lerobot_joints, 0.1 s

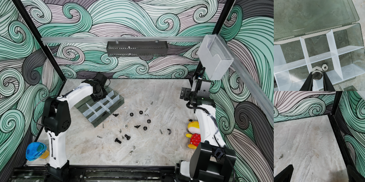R joints -14 78 66 -27 -2 -2, 400 -400 245, 76 -15 -64, -20 -98 0, 92. L joints -19 123 101 -50 -14 -53, 473 187 98, 37 12 -92, 56 -82 12, 17. Camera -109 -85 866, 64 1 -76, 1 -100 -1
{"right_j1.pos": -14.3, "right_j2.pos": 78.3, "right_j3.pos": 65.8, "right_j4.pos": -26.7, "right_j5.pos": -2.5, "right_j6.pos": -1.8, "right_grip.pos": 100, "left_j1.pos": -18.6, "left_j2.pos": 122.5, "left_j3.pos": 100.8, "left_j4.pos": -50.0, "left_j5.pos": -14.4, "left_j6.pos": -52.9, "left_grip.pos": 19}

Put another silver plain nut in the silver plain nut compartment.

{"right_j1.pos": -14.3, "right_j2.pos": 78.3, "right_j3.pos": 65.8, "right_j4.pos": -26.7, "right_j5.pos": -2.5, "right_j6.pos": -1.8, "right_grip.pos": 100, "left_j1.pos": -20.4, "left_j2.pos": 126.0, "left_j3.pos": 105.2, "left_j4.pos": -51.4, "left_j5.pos": -17.6, "left_j6.pos": -58.1, "left_grip.pos": 0}
